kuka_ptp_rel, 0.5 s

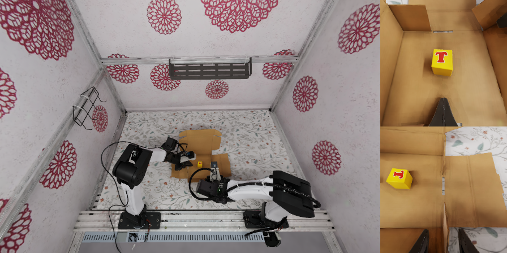R joints 71 91 41 -25 43 63, 201 -73 46, 72 -4 -69, 1 -100 7, 37. L joints -22 110 51 -8 45 59, 288 56 16, -2 -76 -65, -100 2 0, 0. Camera -126 41 891, 63 1 -78, -1 -100 -2

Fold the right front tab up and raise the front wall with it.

R: PTP_REL {A1 -0.10, A2 0.01, A3 -0.05, A4 -0.16, A5 -0.20, A6 -0.15}
R: GRIP(38.4)
